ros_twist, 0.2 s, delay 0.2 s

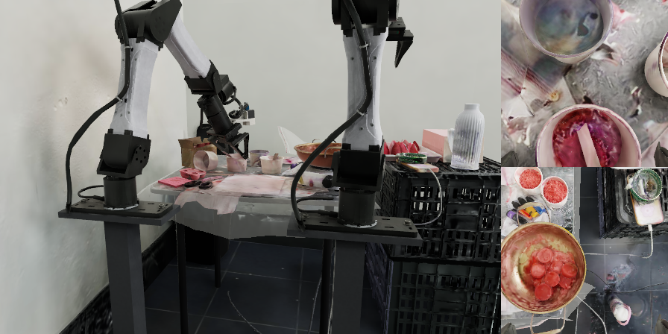R 270 -275 305, 47 -1 -89, 1 -100 2, 92. L 411 94 56, 38 -32 -87, -65 -76 0, 92. Camera -653 -174 248, 96 20 -21, 20 -98 0

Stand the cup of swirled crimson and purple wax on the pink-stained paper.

right_twist: {linear: {x: 0.000, y: 0.000, z: 0.000}, angular: {x: 0.00, y: 0.00, z: 0.00}}
right_gripper: {position: 0.092}
left_twist: {linear: {x: 0.010, y: -0.008, z: -0.024}, angular: {x: 0.00, y: 0.00, z: 0.00}}
left_gripper: {position: 0.092}
